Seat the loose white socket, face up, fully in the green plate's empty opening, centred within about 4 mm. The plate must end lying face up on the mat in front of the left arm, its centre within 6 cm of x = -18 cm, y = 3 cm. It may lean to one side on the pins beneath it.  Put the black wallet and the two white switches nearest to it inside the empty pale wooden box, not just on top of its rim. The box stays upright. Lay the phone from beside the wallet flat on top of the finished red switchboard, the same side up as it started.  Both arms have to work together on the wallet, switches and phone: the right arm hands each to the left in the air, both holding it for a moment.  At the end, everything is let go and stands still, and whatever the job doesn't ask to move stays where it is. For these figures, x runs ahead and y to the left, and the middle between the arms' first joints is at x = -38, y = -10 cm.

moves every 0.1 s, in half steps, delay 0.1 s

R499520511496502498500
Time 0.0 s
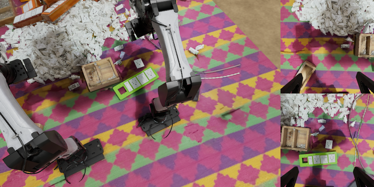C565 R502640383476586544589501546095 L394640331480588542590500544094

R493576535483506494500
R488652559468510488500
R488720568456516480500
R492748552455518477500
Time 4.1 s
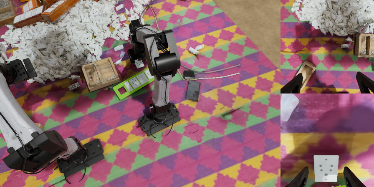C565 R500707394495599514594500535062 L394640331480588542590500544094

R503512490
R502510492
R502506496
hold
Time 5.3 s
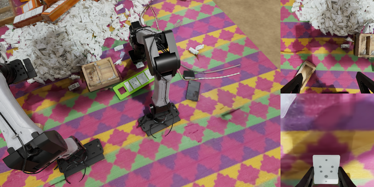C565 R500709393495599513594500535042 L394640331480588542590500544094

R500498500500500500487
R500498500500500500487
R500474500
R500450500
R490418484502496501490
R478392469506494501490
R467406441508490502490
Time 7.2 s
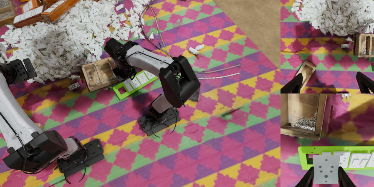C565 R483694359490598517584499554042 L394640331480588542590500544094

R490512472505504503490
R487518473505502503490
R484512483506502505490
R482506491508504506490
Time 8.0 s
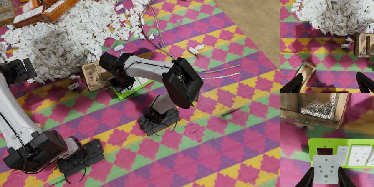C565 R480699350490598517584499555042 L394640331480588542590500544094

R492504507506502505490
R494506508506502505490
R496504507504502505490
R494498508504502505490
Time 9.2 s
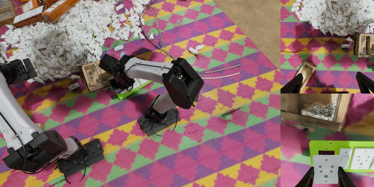C565 R479701350488598519584500554042 L394640331480588542590500544094

hold
hold
hold
hold
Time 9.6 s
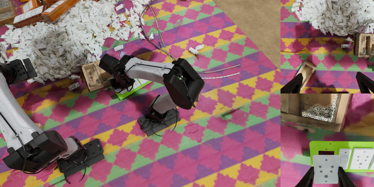C565 R479701351488597520584500554042 L394640331480588542590500544094

R499506502504500502490
R499512502504502505490
R499516502504502505490
R499518502
R494514504
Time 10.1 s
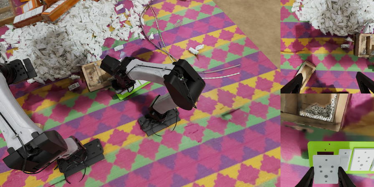C565 R479702351487597521585500553042 L394640331480588542590500544094

R494512504
R496508503
R497508501
R500508500
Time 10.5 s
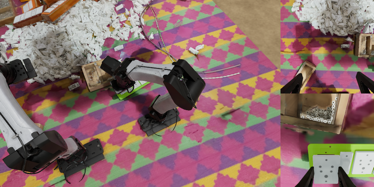C565 R478703351485596522585501553042 L394640331480588542590500544094

R501508498
R501508498
R501508498
R501506498
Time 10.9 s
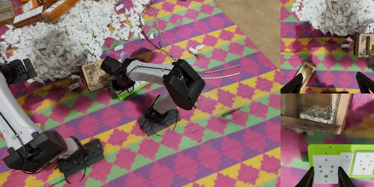C565 R478704351485596522585501553042 L394640331480588542590500544094

hold
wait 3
R500504500
R500506500
R500510500
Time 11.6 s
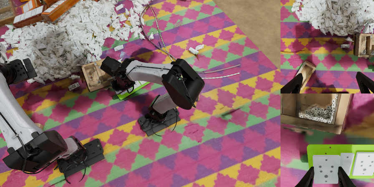C565 R478704351486597522585500553042 L394640331480588542590500544094

R497512501
R497508501
R497504501
hold
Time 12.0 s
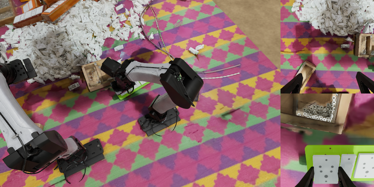C565 R479706351486597522585500553042 L394640331480588542590500544094

hold
hold
hold
R500498500500500500514
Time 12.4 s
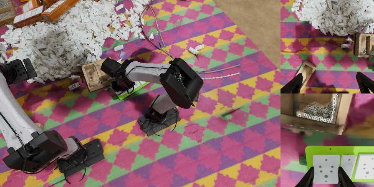C565 R478706351486597522585500553042 L394640331480588542590500544094

R500498500500500500505
hold
R500498500500500500495
hold
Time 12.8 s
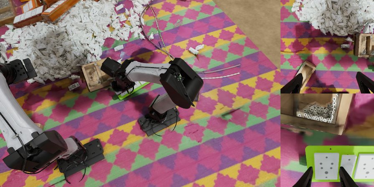C565 R478706351486597522585500553046 L394640331480588542590500544094

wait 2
R500480500 L525514508498510499500
R500462500 L551528515497522501500
R497456501 L557532516497524501500
R506440519500496500500 L557528516501524503500
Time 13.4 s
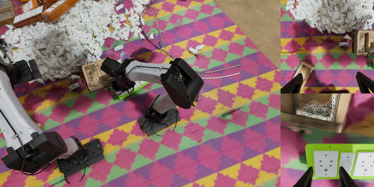C565 R479704351487597522585500553046 L398644333484590541592499538094

R519434532497494496500 L554522518504524506500
R527436539495492493500 L553522520504524506500
R537450546492488494500 L552522522503524504500
R545472548488482494500 L547522522504522505500
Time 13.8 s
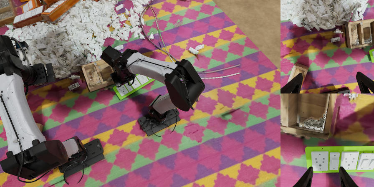C565 R480694358487596523585499552046 L408649335490591541597499525094

R553486554484480492500 L552526522504524505500
R534492535487480495500 L537516516504516505500
R529490535489476499500 L537512516504516505500
R532488539488476501500 L539514520504518505500
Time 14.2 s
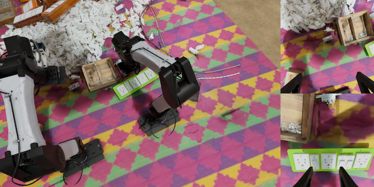C565 R489692367491598519584497554046 L417654337495591541599500512094

R545488557487478503500 L551526519503522504500
R530490542491482504500 L537518515504516502500
R530492538492478507500 L535516516505516503500
R534492540492478507500 L540516518505518503500
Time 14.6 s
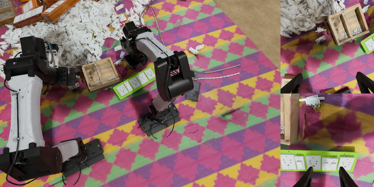C565 R496691376491598515581498558046 L424658339499592540600500501094

R547490553491480509500 L553524520504522502500
R534494540494484508500 L539516516504516502500
R532494534493480510500 L537518519504516502500
R537496533495480511500 L541524521504518502500
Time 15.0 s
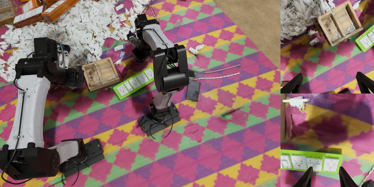C565 R504690384490599512578500562046 L431661341503592540599501490094

R552494547494482512500 L553534523501522503500
R539496533495486511500 L539528520501516503500
R536496532496482512500 L538526522502516501500
R541496530495482513500 L542526524502518501500
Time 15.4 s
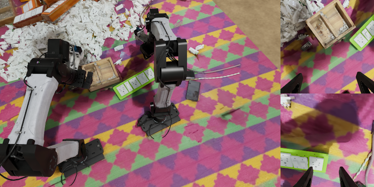C565 R514690391488599511576502565046 L439666343507592538598501479094

R554498539496482516500 L553534525501522503500
R541500530497488514500 L542528519499518502500
R539500524497484514500 L540528518501518503500
R542498524499484515500 L544526520502520501500
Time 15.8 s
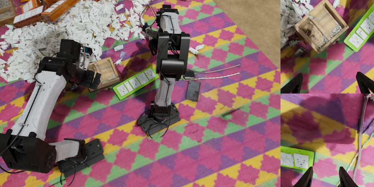C565 R523690397485598510573504568046 L446670346510593537595502469094

R556498535501484516500 L553534523501526503500
R545502523499488515500 L543530517499520502500
R542504519499486515500 L542530519502520501500
R545502516498486517500 L546530519502522501500
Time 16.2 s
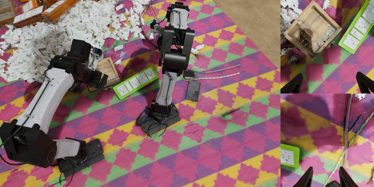C565 R533691403482598511571505570046 L453674348513593535592502460094

R559502526502486519500 L561534522502528501500
R545502516501490516500 L547528517500522500500
R542504510501488516500 L545528516500522500500
R545504509503486517500 L549528518500524500500
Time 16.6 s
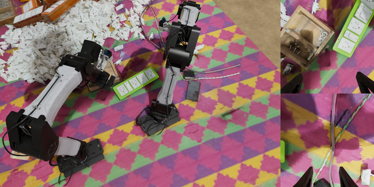C565 R544691407479597512569506573046 L460678350515593532587503451094

R561504518504486518500 L562534520500530500500
R547506508503490517500 L550524517501524498500
R547508504503490517500 L551518519504524497500
R547508501504490518500 L555516524504524497500
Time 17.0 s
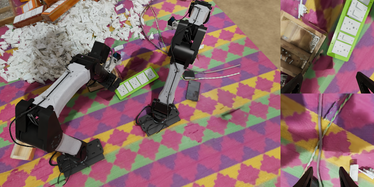C565 R554692410477596514566505575046 L466684352517595528581503442094

R560508510508488520500 L570524527502530496500
R545508505506492519500 L556516522502524496500
R546510499507492517500 L554514521505524496500
R545508496507490517500 L556514522505526496500
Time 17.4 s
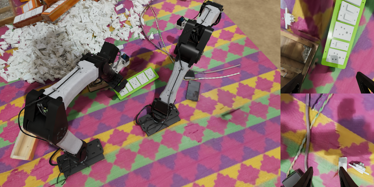C565 R566693412474595517564504576046 L473688354519595525575503433094

R554506500509490518500 L565518526504528497500
R545508500507492517500 L554518521502524496500
R536512491507492517500 L547514517502520496500
R522510489507492517500 L542508515502518496500
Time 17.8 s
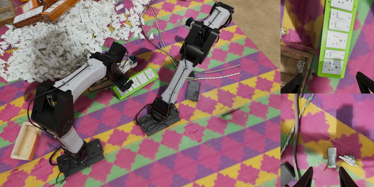C565 R577694413473594521562501578046 L481693356521595523566503425094

R519506494507492517500 L544506516503518495500
R515506497505494516500 L540508514502518496500
R513506496505496516500 L533508510500516496500
R506508492503496517500 L529506510502514496500
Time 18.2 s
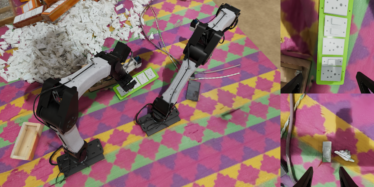C565 R583695413471593523560499580046 L485694358522595521561503421094

R502508492503496517500 L528504507500512496500
R503508495503496515500 L526504506500512496500
R502508492503498515500 L528504507500510496500
R504506493503498515500 L526506506500510496500
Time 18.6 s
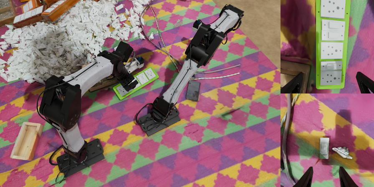C565 R586695412470592524559498581046 L487695359523595521558503419094

R498506495503498515500 L522504505500510496500
R494506495502498514500 L519502503500508496500
R488506494501498516500 L516498504502506496500
R487506495499500515500 L516498504502506496500
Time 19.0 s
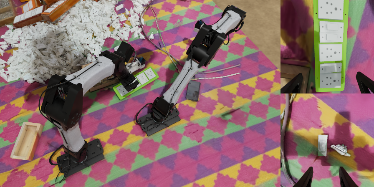C565 R588695412470592525559497581046 L488696359523595520557503418094

R487506495499500515500 L516498504502506496500
R487506495499500515500 L513498505500506496500
R489506495500500513500 L512498504
R493502496500500509500 L508500502
